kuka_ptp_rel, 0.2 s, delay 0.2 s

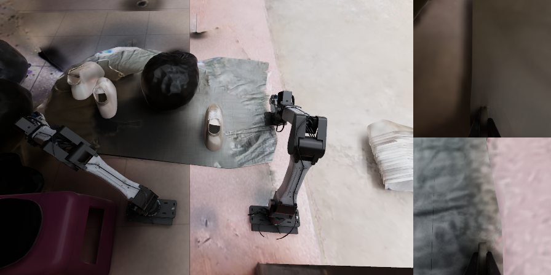R joints -4 118 75 -23 -4 -8, 466 -269 49, 42 4 -91, 9 -100 0, 9. L joints 65 141 109 -23 18 21, 303 771 53, 52 37 -77, 60 -80 2, 9. Camera -180 33 978, 49 1 -87, 7 -100 2

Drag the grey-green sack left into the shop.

R: PTP_REL {A1 1.18, A2 3.58, A3 5.97, A4 -2.66, A5 0.40, A6 0.02}
R: GRIP(0.0)
L: PTP_REL {A1 -0.10, A2 1.81, A3 3.03, A4 -1.75, A5 -0.15, A6 -0.59}
L: GRIP(0.0)
